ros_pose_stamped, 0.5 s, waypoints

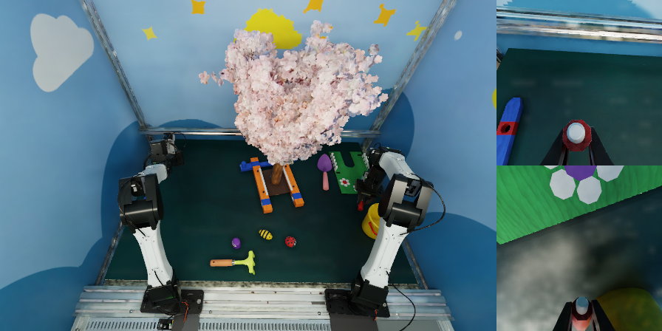R 364 -423 48, -20 6 -98, -34 -94 2, 17. L 582 389 92, 83 -6 -55, 0 -99 11, 17. Camera -126 62 870, 64 0 -77, 1 -100 1
right_pose: {position: {x: 0.3636, y: -0.4232, z: 0.0478}, orientation: {x: -0.979, y: 0.175, z: 0.104, w: 0.011}}
right_gripper: {position: 0.0171}
left_pose: {position: {x: 0.5823, y: 0.3892, z: 0.0922}, orientation: {x: 0.879, y: 0.028, z: 0.473, w: 0.050}}
left_gripper: {position: 0.0170}

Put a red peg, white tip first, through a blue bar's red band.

right_pose: {position: {x: 0.3404, y: -0.3539, z: 0.0603}, orientation: {x: -0.921, y: 0.375, z: 0.091, w: 0.047}}
right_gripper: {position: 0.0000}
left_pose: {position: {x: 0.5459, y: 0.3675, z: 0.1417}, orientation: {x: 0.914, y: 0.190, z: 0.321, w: 0.162}}
left_gripper: {position: 0.0000}
